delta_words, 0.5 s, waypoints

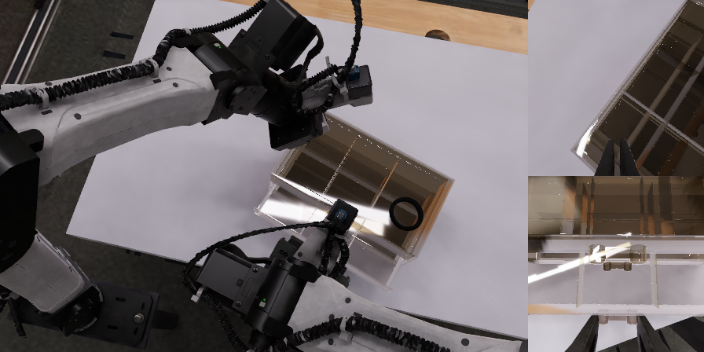R 75 651 107, 30 83 48, 85 0 -53, 35. L 83 591 288, 62 78 7, 10 1 -100, 6. Camera 709, 0 94 34, 100 0 0

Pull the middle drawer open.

R left 21 up 1 near 31 tipnear 12 cw 1 tipleft 7 close 2 L left 10 down 11 near 2 tipnear 1 ccw 1 tipleft 3 open 1
